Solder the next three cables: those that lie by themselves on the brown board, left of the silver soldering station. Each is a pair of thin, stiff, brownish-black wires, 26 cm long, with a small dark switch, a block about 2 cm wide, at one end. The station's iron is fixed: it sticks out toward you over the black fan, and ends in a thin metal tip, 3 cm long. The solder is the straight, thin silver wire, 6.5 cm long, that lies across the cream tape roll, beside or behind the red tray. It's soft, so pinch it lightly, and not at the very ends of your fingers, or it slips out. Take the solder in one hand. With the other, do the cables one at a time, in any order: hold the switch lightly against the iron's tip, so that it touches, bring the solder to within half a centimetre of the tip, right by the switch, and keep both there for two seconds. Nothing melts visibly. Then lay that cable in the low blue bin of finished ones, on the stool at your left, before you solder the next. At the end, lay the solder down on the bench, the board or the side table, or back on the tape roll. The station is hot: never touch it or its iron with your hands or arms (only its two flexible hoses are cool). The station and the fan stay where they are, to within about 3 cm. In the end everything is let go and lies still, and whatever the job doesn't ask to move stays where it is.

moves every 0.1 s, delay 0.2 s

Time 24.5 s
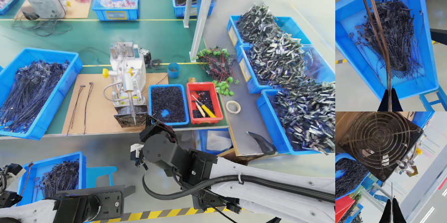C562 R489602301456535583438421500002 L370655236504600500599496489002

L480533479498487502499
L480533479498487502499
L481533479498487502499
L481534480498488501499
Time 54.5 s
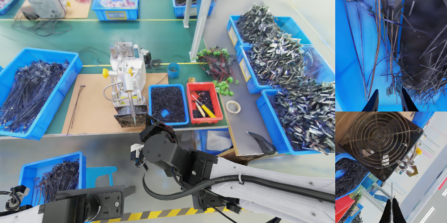C562 R489602301456535583438421500002 L360687219505600500596496529030

L527437532505505504500
L528439535505505504500
L528439535506504504500
L528440535506503504500
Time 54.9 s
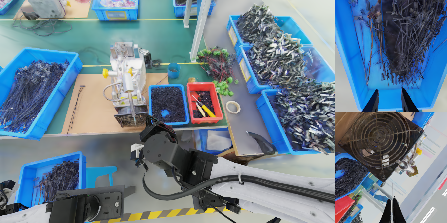C562 R489602301456535583438421500002 L368665225503600503597497525030

L529442536506503505500
L529444537506502505500
L530449540506502504500
L529454541506501504500
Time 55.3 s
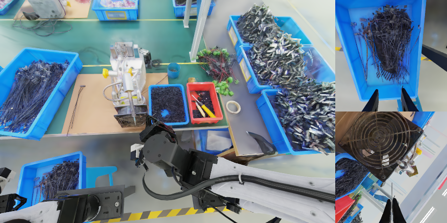C562 R489602301456535583438421500002 L377645236500600509598498519030

L527464540506500503500
L524472537506499502500
L523480536505499500500
L523482536505499500500
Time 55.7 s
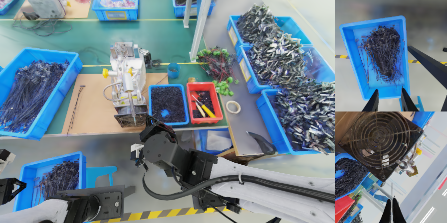C562 R489602301456535583438421500002 L385630249496599514599502513030

L521484538505498501500
L519485539505497502500
L518488540505497501500
L517491540504497500500
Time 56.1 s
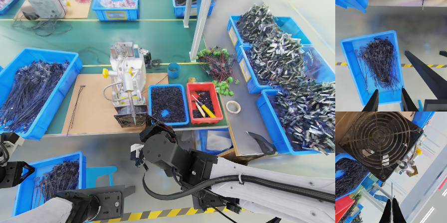C562 R489602301456535583438421500002 L391625259497598518600502509030

L514492541504497501500
L510491543505497502500
L507492544505496503500
L507494544504496502500
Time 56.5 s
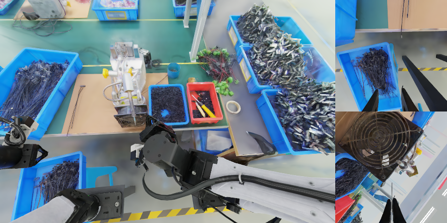C562 R489602301456535583438421500002 L397623272498598521600501505030

L506495543503496502500
L504496543502495502500
L502497543502495502500
L501498543502495502500
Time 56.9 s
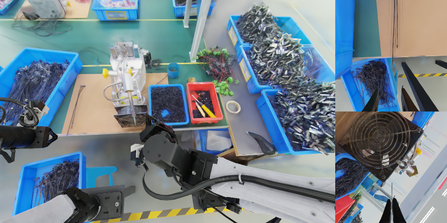C562 R489602301456535583438421500002 L401622289497597525600502502030

L499499543501495503500
L499500544501495503500
L497500544501495503500
L496500541501495503500
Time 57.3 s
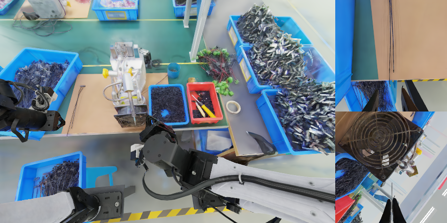C562 R489602301456535583438421500002 L402623303497596526600502502030

L496499530501496503500
L497499525501496503500
L497498523501497503500
L497498524501497503500
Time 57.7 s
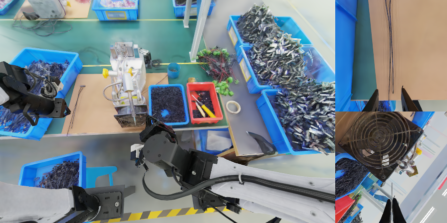C562 R489602301456535583438421500002 L402625314497596526600502504030

L497498522501497503500
L497497518501497503500
L498497515501498503500
L498497514501498503500
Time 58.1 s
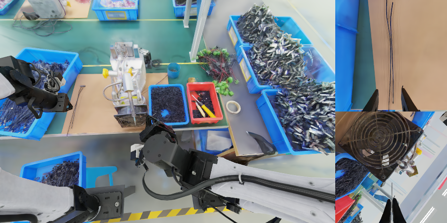C562 R489602301456535583438421500002 L401626320497596526600502504030

L499497514501498503500
L499497513501498503500
L498497513501498503500
L498497511501498503500
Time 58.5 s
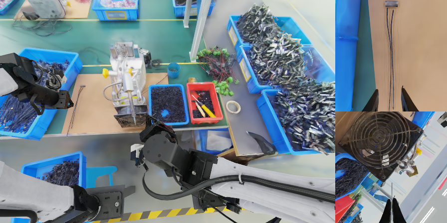C562 R489602301456535583438421500002 L401627323496596526600502505030

L498497508500498503500
L499496506500498503500
L499496506501498503500
L500496505500498502500
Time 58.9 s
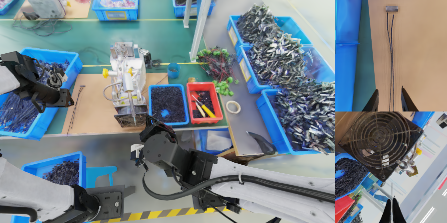C562 R489602301456535583438421500002 L401627325496596526600503505030

L500497504500498502500
L499497504
hold
hold
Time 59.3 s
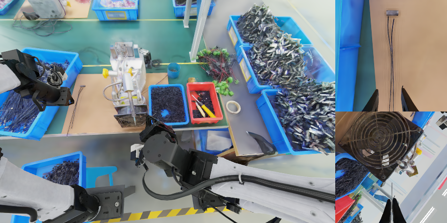C562 R489602301456535583438421500002 L401626326495596527600504505030

hold
hold
hold
L501507500493500500500
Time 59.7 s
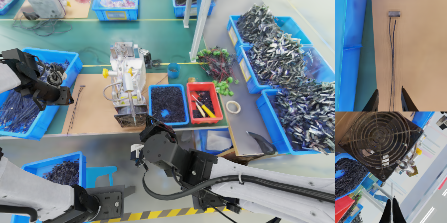C562 R489602301456535583438421500002 L400626326494596527600505507030

L501513500485500499500
L500520501481499499500
L498523501481499500500
L496522501486498501500
L496521501490499502500
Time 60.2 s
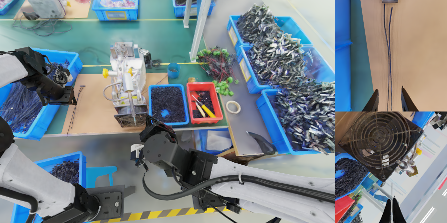C562 R489602301456535583438421500002 L402631326497600509600502505030

L496517500494499502500
L497515499496499501500
L498511498
L499508498
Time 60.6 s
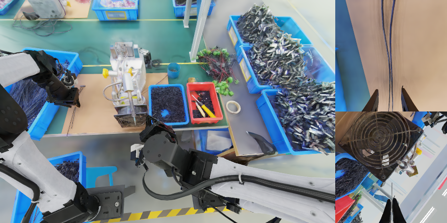C562 R489602301456535583438421500002 L401638327496600498600504506030

L499505499
L499504499
L499504499
L499504499
L499504499500500500488
L499504499500500500488
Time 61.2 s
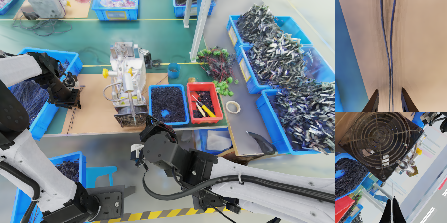C562 R489602301456535583438421500002 L401639326496600496600504506030

L499503498499500500494
L500503497
L500503497
L500502497
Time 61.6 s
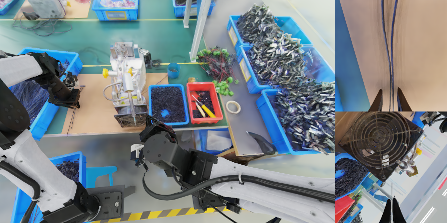C562 R489602301456535583438421500002 L401640327496600497600504506019

L500502497499500500481
L500502497499500500481
L500502497
L500502498
L500502498
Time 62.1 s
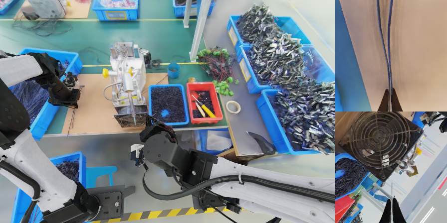C562 R489602301456535583438421500002 L401640327496600497600504506002

L500502498
L501492499
L501482499
L502463500500501500499
L502446502502502501499
L503437500506507502499
L505431495509512503499
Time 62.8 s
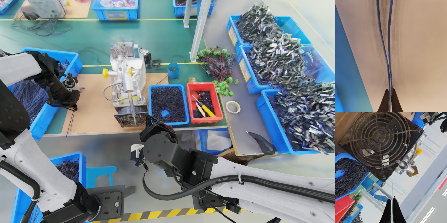C562 R489602301456535583438421500002 L402637323499599490600502506002

L508435486510517502499
L510447479509520502499
L513462470505521500499
L513469466503522499499
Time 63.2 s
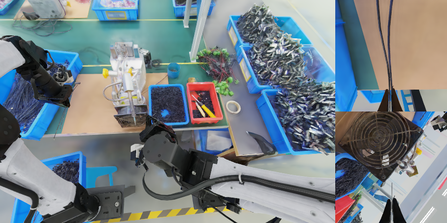C562 R489602301456535583438421500002 L404622319497600493600503497002

L513470466503522499499
L513469466504522500499
L513469467505523500499
L515470467505524499499
